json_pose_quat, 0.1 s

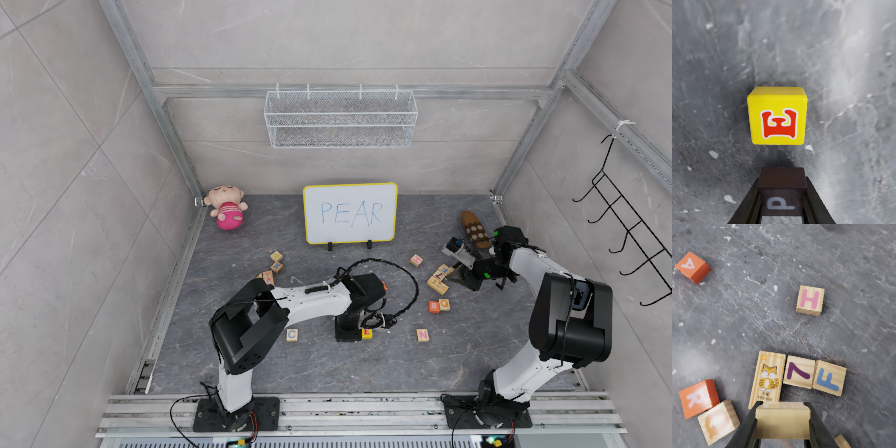R 347 -284 69, 32 52 -79, 82 -57 -5, 29. L 192 29 24, 2 -3 -100, -100 0 -2, 29. Camera -124 72 884, 63 -1 -77, -1 -100 1
{"right": {"position": [0.347, -0.284, 0.069], "rotation": [0.170, -0.843, -0.430, -0.276], "gripper": 0.029}, "left": {"position": [0.192, 0.029, 0.024], "rotation": [0.004, 0.706, -0.708, 0.015], "gripper": 0.029}}

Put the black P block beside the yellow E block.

{"right": {"position": [0.322, -0.266, 0.066], "rotation": [0.092, -0.909, -0.351, -0.204], "gripper": 0.000}, "left": {"position": [0.190, 0.033, 0.006], "rotation": [-0.005, 0.709, -0.705, -0.001], "gripper": 0.040}}
